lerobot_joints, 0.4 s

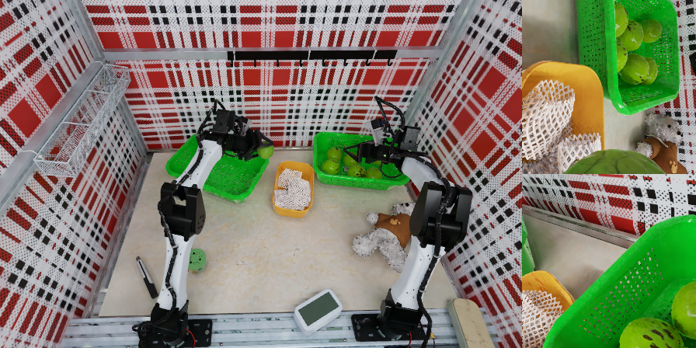R joints -12 117 94 -14 -51 -9, 548 -293 202, 66 65 -37, 55 -76 -35, 87. L joints -15 134 130 -38 47 -38, 544 36 214, 30 -83 -47, -14 -52 84, 61. Camera -157 71 883, 65 -2 -76, -3 -100 0
{"right_j1.pos": -12.3, "right_j2.pos": 117.0, "right_j3.pos": 94.0, "right_j4.pos": -14.0, "right_j5.pos": -51.1, "right_j6.pos": -8.6, "right_grip.pos": 93, "left_j1.pos": -14.6, "left_j2.pos": 133.7, "left_j3.pos": 130.2, "left_j4.pos": -38.4, "left_j5.pos": 46.6, "left_j6.pos": -37.9, "left_grip.pos": 65}

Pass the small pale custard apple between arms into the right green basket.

{"right_j1.pos": -5.6, "right_j2.pos": 114.0, "right_j3.pos": 98.2, "right_j4.pos": -26.9, "right_j5.pos": -71.4, "right_j6.pos": -31.9, "right_grip.pos": 99, "left_j1.pos": -21.7, "left_j2.pos": 132.1, "left_j3.pos": 127.7, "left_j4.pos": -24.5, "left_j5.pos": 55.1, "left_j6.pos": -63.8, "left_grip.pos": 22}
